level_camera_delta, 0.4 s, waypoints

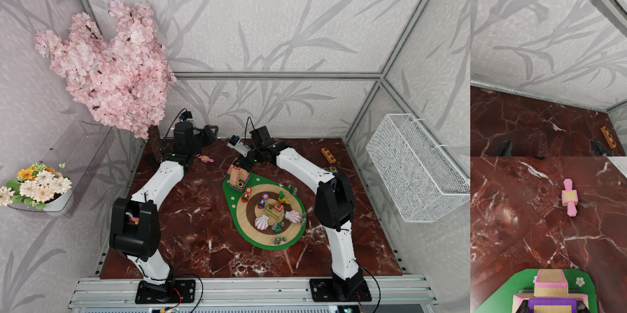R 11 729 587, -64 69 33, 45 -1 89, 31. L -96 602 641, 41 26 87, 76 -62 -17, 55. Camera 882, 0 77 64, 100 0 0

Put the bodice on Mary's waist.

R502507498499500499469 L500500500500500500501
